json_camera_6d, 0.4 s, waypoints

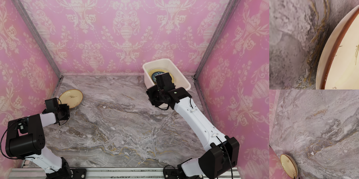R 79 34 787, -38 4 92, 43 89 14, 35. L -454 137 972, -6 -6 100, -7 -100 -7, 25. Camera 883, 0 -62 -78
{"right": {"position": [0.079, 0.034, 0.787], "rotation": [0.819, -0.445, 0.362, 0.426, 0.894, 0.136], "gripper": 0.035}, "left": {"position": [-0.454, 0.137, 0.972], "rotation": [-0.996, 0.069, -0.052, -0.066, -0.996, -0.065], "gripper": 0.025}}

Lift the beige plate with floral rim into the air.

{"right": {"position": [0.079, 0.034, 0.787], "rotation": [0.820, -0.444, 0.362, 0.426, 0.895, 0.135], "gripper": 0.036}, "left": {"position": [-0.454, 0.129, 0.986], "rotation": [-0.996, 0.068, -0.053, -0.064, -0.995, -0.076], "gripper": 0.019}}
